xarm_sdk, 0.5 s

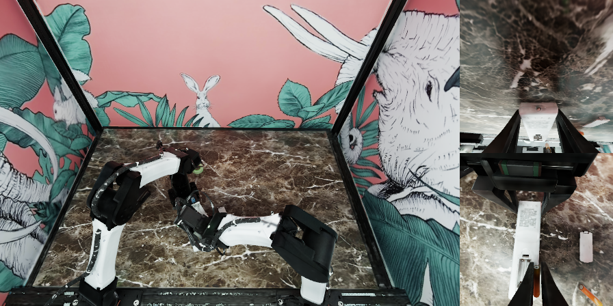R 226 41 52, 49 24 -84, 43 -90 -1, 9. L 314 99 19, -24 -9 -97, 38 -93 -1, 48. Camera -122 -56 882, 63 0 -77, 0 -100 1
right.set_servo_cartesian([225.8, 40.7, 52.2, -179.4, -32.8, 25.1])
right.set_gripper_position(82)
left.set_servo_cartesian([314.2, 98.8, 18.5, -179.5, 14.6, 22.2])
left.set_gripper_position(443)

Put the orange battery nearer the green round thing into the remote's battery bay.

right.set_servo_cartesian([226.7, 57.5, 56.7, -177.4, -36.8, 20.7])
right.set_gripper_position(22)
left.set_servo_cartesian([315.1, 99.1, 15.6, -179.8, 13.5, 21.5])
left.set_gripper_position(343)
